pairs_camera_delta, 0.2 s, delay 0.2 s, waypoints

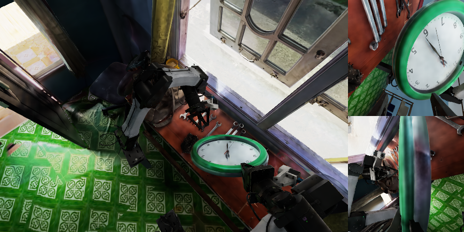R 218 159 534, -14 -27 95, 10 95 29, 10. L 126 38 751, 35 93 -9, 35 -22 -91, 60. Camera 851, 0 -41 -91

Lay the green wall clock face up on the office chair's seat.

R: position x=-4 y=-7 z=-3 rotation rx=+2.3 ry=-1.1 rz=-0.3 grip=-10 | L: position x=-3 y=+1 z=-1 rotation rx=-0.6 ry=-1.2 rz=+0.7 grip=-1
